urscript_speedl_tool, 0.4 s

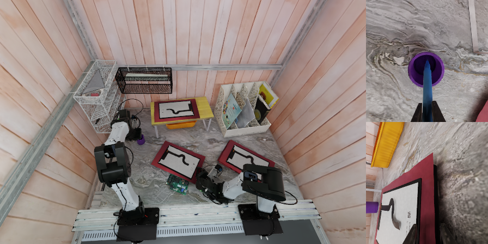R 115 874 333, -26 47 85, 57 78 -25, 26. L -276 793 506, 5 95 31, 100 -6 2, 11. Camera 896, 1 78 63, 100 -2 0

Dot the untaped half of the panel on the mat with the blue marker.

speedl(in_tool([0.000, 0.000, 0.000, 0.00, 0.00, 0.00]), a=5) # right
rq_move(181) # right
speedl(in_tool([-0.042, 0.060, -0.076, 0.07, -0.07, -0.14]), a=5) # left
rq_move(245) # left
